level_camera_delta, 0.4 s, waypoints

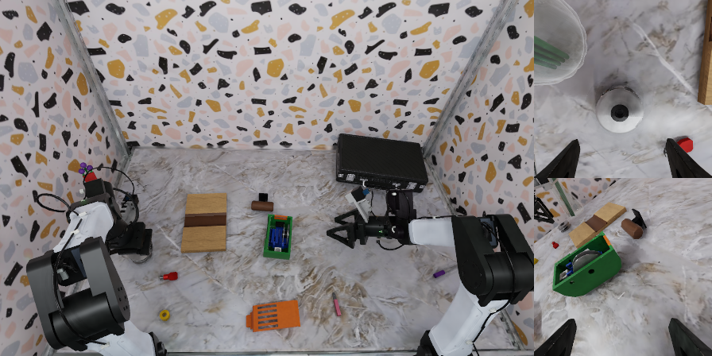R 220 763 500, -87 41 28, 45 40 79, 84. L -336 775 423, 2 97 25, 100 -3 4, 81. Camera 848, 2 75 66, 100 -3 0

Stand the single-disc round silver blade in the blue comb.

R500500500500500500501 L500529513509500499501
